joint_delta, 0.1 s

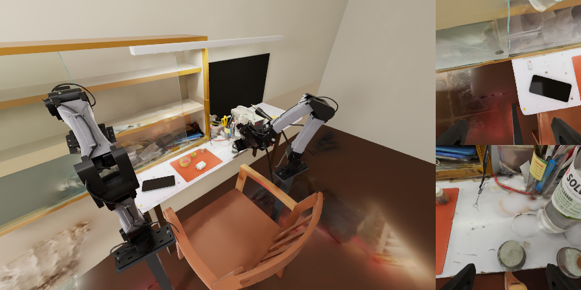R joints 51 76 31 -4 37 32, 269 -220 84, 79 4 -61, 7 -100 2, 78. L joints 12 76 99 -84 6 10, 273 444 307, 48 0 -88, 0 -100 0, 90. Camera -402 326 689, 70 -42 -58, -51 -86 0

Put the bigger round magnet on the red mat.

R466492446621441452499 L500500500500500500501
